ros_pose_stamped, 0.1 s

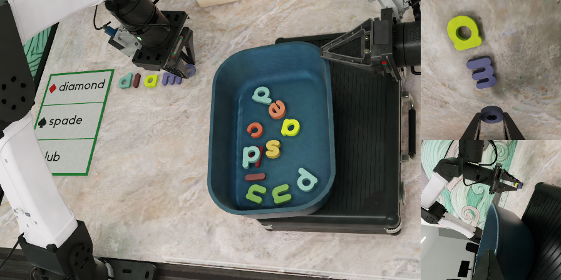R 320 -48 132, -1 100 -4, 24 -3 -97, 0. L 373 220 38, -2 -12 -99, 97 -23 1, 24. Camera -121 -205 779, 40 40 -83, 17 -92 -36
right_pose: {position: {x: 0.3204, y: -0.0484, z: 0.1321}, orientation: {x: -0.714, y: -0.091, z: -0.078, w: 0.689}}
right_gripper: {position: 0.0000}
left_pose: {position: {x: 0.3725, y: 0.2202, z: 0.0384}, orientation: {x: 0.782, y: 0.620, z: -0.043, w: 0.040}}
left_gripper: {position: 0.0243}

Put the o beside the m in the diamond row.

right_pose: {position: {x: 0.3204, y: -0.0485, z: 0.1321}, orientation: {x: -0.714, y: -0.091, z: -0.079, w: 0.690}}
left_pose: {position: {x: 0.3755, y: 0.2215, z: 0.0303}, orientation: {x: 0.765, y: 0.640, z: -0.049, w: 0.051}}
left_gripper: {position: 0.0207}
